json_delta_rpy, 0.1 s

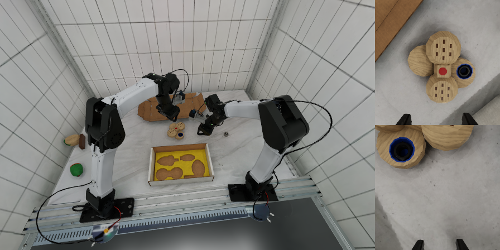R 327 -125 52, 22 44 -87, 86 -50 -3, 29. L 367 23 134, 16 -16 -97, -73 -68 -1, 44. Camera -164 -1 675, 66 -7 -75, -11 -99 0

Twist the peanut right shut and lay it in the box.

{"right": {"position": {"x": 0.1, "y": -0.5, "z": 0.0}, "rotation": {"roll": 0.1, "pitch": 0.1, "yaw": -0.2}, "grip": 0.30}, "left": {"position": {"x": -0.1, "y": -0.3, "z": -3.3}, "rotation": {"roll": 0.0, "pitch": 0.3, "yaw": -0.1}, "grip": 0.49}}
